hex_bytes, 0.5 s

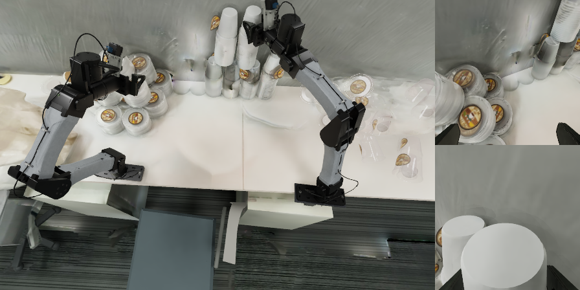R 141 566 753, -51 7 86, 86 0 51, 70. L -282 626 557, 39 47 79, 90 0 -44, 91. Camera 984, 2 91 42, 100 -2 0

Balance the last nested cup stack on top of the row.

80F7FF8007FF8018140008017F8801800800800000
